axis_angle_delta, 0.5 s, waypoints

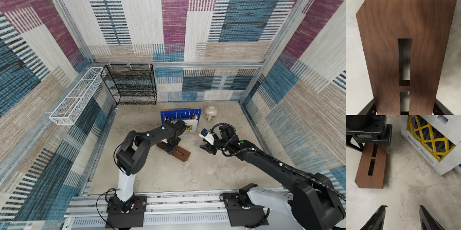R 280 -127 117, 40 60 -69, 84 -55 0, 46. L 294 61 33, -2 0 -100, 83 -55 -1, 75. Camera -46 56 799, 63 -1 -77, -3 -100 -1

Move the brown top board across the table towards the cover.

right gripper: 4.6
left position: -0.1 -0.5 -1.5; rotation: -0.29 -0.93 0.22 0.7; gripper: 3.5
